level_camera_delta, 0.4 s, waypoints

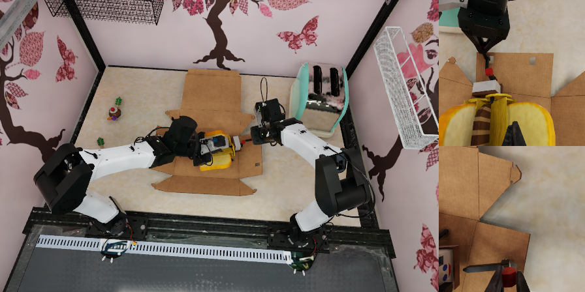R 166 829 526, -14 87 48, 97 2 24, 13. L 13 778 427, 80 56 23, 11 24 -96, 0. Camera 915, 2 87 50, 100 -2 0

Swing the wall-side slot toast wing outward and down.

R501489510504506499494 L489512535499490513500
